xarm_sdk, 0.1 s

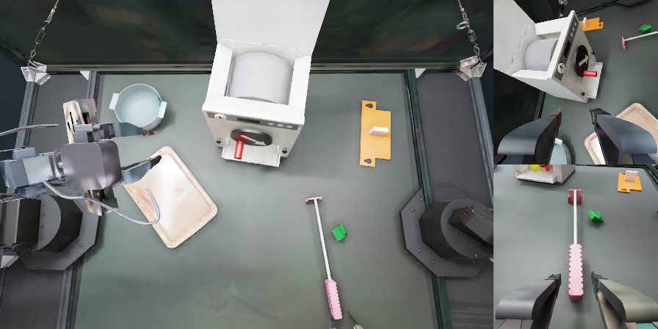R -192 -192 50, 85 13 -51, 15 -99 0, 33. L 118 157 280, 38 -61 -69, -91 -11 -39, 32. Camera -5 0 703, 22 2 -98, 1 -100 -1
right.set_servo_cartesian([-191.6, -192.5, 50.4, 179.9, -59.4, 8.9])
right.set_gripper_position(517)
left.set_servo_cartesian([118.3, 157.3, 279.6, -150.3, -37.1, -101.8])
left.set_gripper_position(492)

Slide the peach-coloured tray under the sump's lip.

right.set_servo_cartesian([-191.6, -192.5, 50.3, 179.7, -59.4, 9.1])
right.set_gripper_position(533)
left.set_servo_cartesian([75.9, 190.9, 213.6, -153.7, -25.8, -115.2])
left.set_gripper_position(498)
